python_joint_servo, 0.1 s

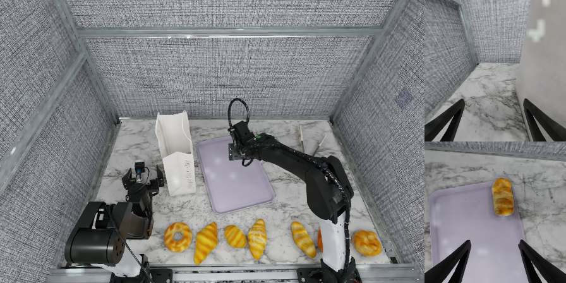R joints 35 121 96 -36 19 27, 457 -57 106, 56 -1 -83, 4 -100 4, 79. L joints -1 88 9 71 -13 3, 356 333 134, 97 20 -14, 19 -98 -8, 93. Camera -111 75 880, 63 0 -78, -1 -100 0
right.servo_j([0.605, 2.104, 1.682, -0.632, 0.336, 0.467])
right.gripper.move(0.079)
left.servo_j([-0.025, 1.543, 0.165, 1.244, -0.222, 0.050])
left.gripper.move(0.093)

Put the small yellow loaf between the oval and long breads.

right.servo_j([0.508, 2.314, 1.994, -0.765, 0.274, 0.293])
